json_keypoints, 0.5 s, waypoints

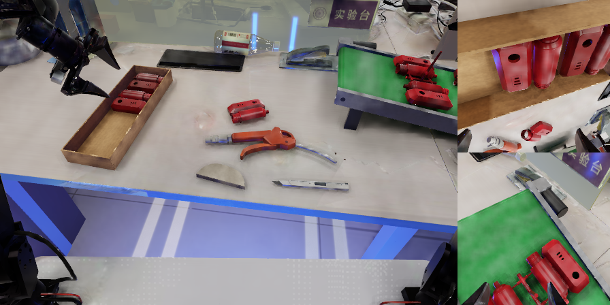R 451 -444 223, 58 54 -61, 70 -71 4, 42. L 458 285 96, 22 -51 -83, 91 -20 36, 77. Camera -143 -15 491, 69 3 -73, 2 -100 -2
{"right": {"points": [382.1, -508.4, 296.5, 429.6, -421.5, 222.0, 473.3, -465.6, 224.3]}, "left": {"points": [431.9, 346.7, 196.0, 502.3, 275.9, 113.9, 414.3, 295.0, 78.8]}}

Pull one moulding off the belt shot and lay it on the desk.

{"right": {"points": [316.5, -636.9, 216.3, 395.8, -555.0, 170.7, 422.5, -599.2, 167.4]}, "left": {"points": [431.7, 347.1, 198.8, 503.2, 275.1, 118.6, 416.0, 294.5, 81.7]}}
